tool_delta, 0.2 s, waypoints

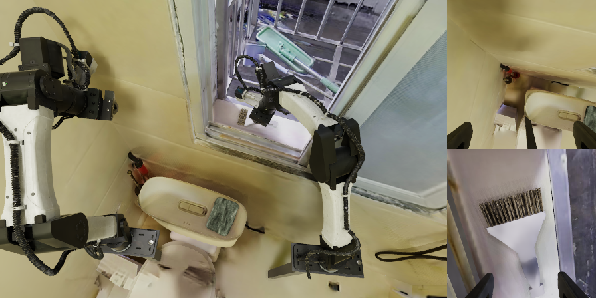R 140 805 553, -13 95 29, 48 -20 86, 58. L -313 561 407, 6 87 50, 99 -1 -11, 94. Camera 869, 1 89 46, 100 -1 0

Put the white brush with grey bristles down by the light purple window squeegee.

R495498511507495496501
